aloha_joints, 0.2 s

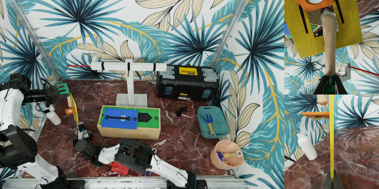R joints 75 148 95 48 44 17, 282 277 92, 86 51 -8, 48 -84 -25, 4. L joints 25 96 95 -75 62 -104, 368 305 292, 46 -75 -47, 86 51 2, 17. Camera -108 -64 896, 62 -2 -78, 0 -100 2
[0.431, 1.682, 1.661, -1.304, 1.074, -1.814, 0.18, 1.301, 2.575, 1.658, 0.835, 0.760, 0.297, 0.04]

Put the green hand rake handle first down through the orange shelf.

[0.426, 1.760, 1.767, -1.438, 0.986, -1.907, 0.00, 1.301, 2.575, 1.658, 0.835, 0.760, 0.297, 0.00]
